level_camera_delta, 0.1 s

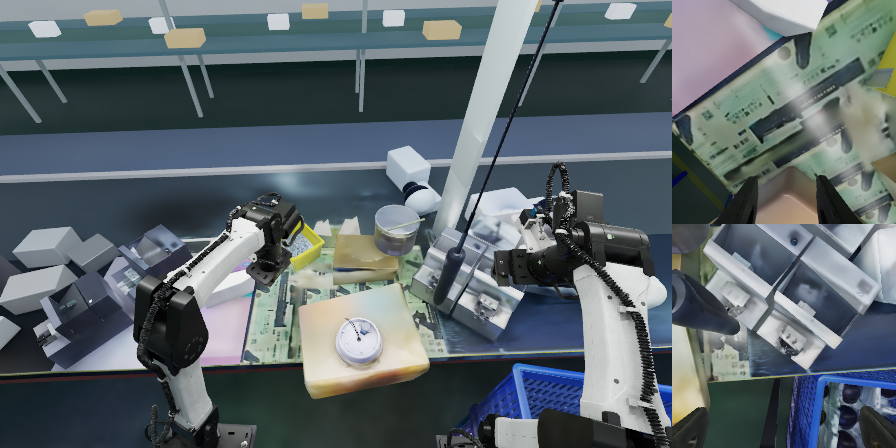R 369 544 385, 3 89 46, 100 -1 -4, 94. L -183 684 478, -15 98 14, 53 -4 84, 37. Camera 849, -1 71 70, 100 2 0

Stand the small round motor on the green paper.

R500500500 L547465467508557511496
